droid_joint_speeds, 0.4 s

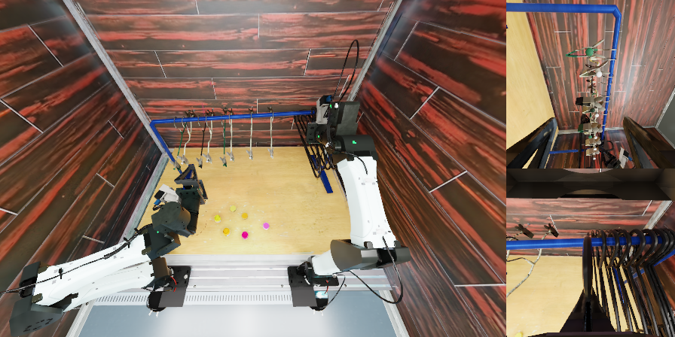R joints 1 90 113 -50 0 -1, 438 -290 426, 89 3 -45, 4 -100 1, 4. L joints -59 57 42 21 -62 -85, 274 141 350, 100 6 4, -4 0 100, 89. Camera -47 -63 796, 62 0 -79, -1 -100 0

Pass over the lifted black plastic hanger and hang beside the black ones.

[-0.02, -0.02, -0.05, 0.05, -0.02, 0.01, 1.00, -0.01, 0.01, -0.02, 0.09, -0.04, 0.11, 0.01]
